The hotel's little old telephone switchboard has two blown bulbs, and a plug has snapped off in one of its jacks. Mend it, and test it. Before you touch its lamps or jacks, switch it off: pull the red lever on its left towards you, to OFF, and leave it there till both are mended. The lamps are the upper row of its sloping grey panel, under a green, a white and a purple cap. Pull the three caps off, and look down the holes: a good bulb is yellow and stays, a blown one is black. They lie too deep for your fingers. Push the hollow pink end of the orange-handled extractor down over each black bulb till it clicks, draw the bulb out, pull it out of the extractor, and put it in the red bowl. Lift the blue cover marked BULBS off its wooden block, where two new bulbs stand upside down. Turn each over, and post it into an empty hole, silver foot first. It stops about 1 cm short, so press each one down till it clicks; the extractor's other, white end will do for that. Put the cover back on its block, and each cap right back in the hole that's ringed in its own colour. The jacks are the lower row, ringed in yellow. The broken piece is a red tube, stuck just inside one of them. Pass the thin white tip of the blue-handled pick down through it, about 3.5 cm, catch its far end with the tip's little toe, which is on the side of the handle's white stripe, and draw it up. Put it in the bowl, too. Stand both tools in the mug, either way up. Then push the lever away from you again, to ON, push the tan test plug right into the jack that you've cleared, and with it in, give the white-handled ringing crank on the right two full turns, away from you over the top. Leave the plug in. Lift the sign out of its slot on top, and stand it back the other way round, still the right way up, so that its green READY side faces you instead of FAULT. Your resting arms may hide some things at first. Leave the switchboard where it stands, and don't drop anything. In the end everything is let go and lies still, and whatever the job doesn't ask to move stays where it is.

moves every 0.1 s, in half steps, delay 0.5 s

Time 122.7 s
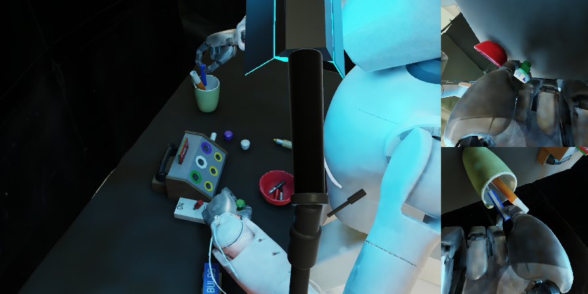C547 R487714533452581466552495415013e604649529 L515736423540577550422500563023e550677315

hold
hold
hold
hold
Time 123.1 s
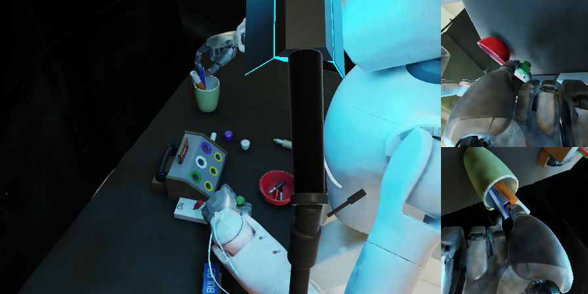C547 R487714533452581465553495415024e603648529 L515735423540577550422499563023e550676314

R506486503500500500507
R511474508500500500507
R512464512500500500506
R514456512
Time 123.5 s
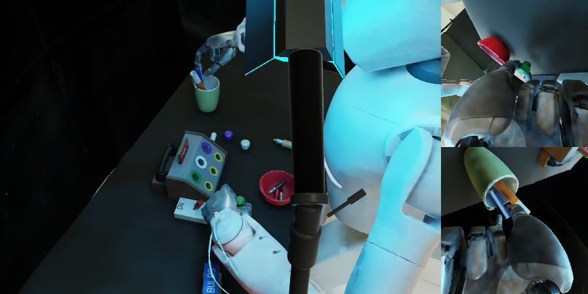C547 R487714533452581465553495415024e604647529 L515735423540577550422499563023e550676314

R516450513
R518446513
R528488474502488500500
R538532435504474501500
R542546423506470499500
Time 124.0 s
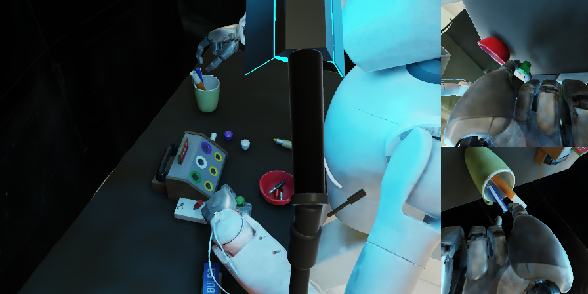C547 R490706535453581465553494415033e608645531 L515735423540577550422500563023e550676314

R540544423506472499500
R540544423504470499505
R540546423504470499505
R540546423506472499500
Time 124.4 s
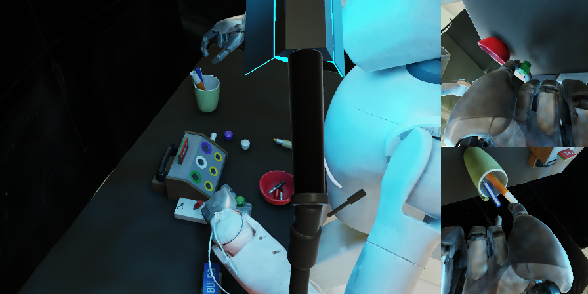C547 R495704528456581462561496421033e613643532 L515735423540577550422500563023e550676314

R542544423506470499500
R542544421504470499500
R540544421504470499500
R540544421504470499505
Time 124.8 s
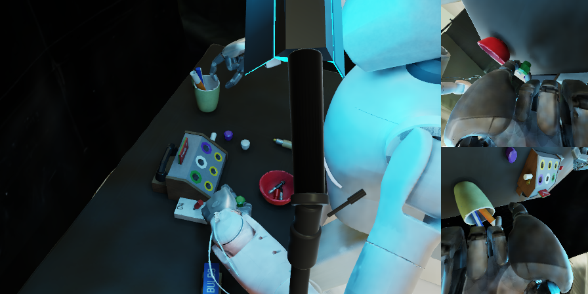C547 R504714511467583456578498437037e616644532 L515735423540577550422500563023e550676314

R540544421506470499505
R527546443504480499500
R515546468500488500500
R508526485500494500500
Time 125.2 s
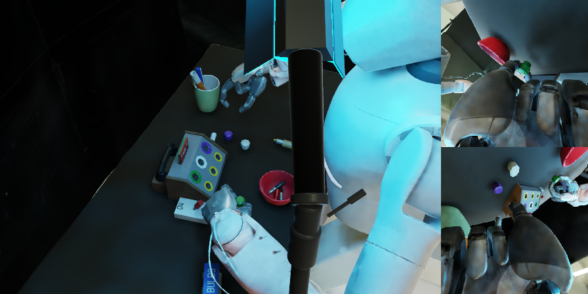C547 R513723494478586454590499456037e616647532 L515735423540577550422500563023e550676314

R503506496e492496499
hold
hold
hold
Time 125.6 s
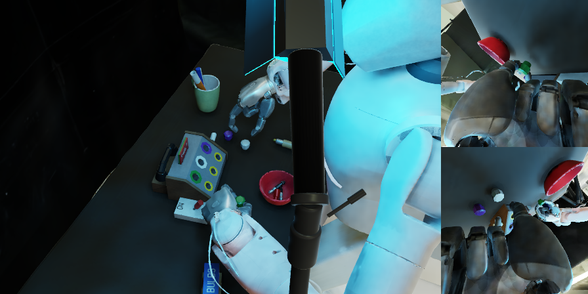C547 R519734482486587453596500471041e613649531 L515735423540577550422500563023e550676314

hold
R498520498 L471480516509492524490
R498538498 L443460530519484545490
R502536498 L438456533521484550490
